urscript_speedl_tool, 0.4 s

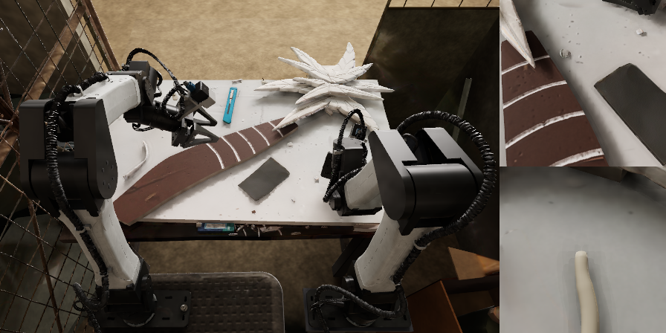R 247 693 481, 28 54 79, 94 1 -34, 10. L -91 579 483, 85 51 9, 12 -2 -99, 46. Camera 705, -1 84 55, 100 1 0

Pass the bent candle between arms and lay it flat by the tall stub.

speedl(in_tool([0.060, -0.005, -0.043, 0.01, 0.02, 0.00]), a=5) # right
rq_move(245) # right
speedl(in_tool([-0.002, 0.000, 0.000, 0.00, -0.01, 0.00]), a=5) # left
rq_move(131) # left
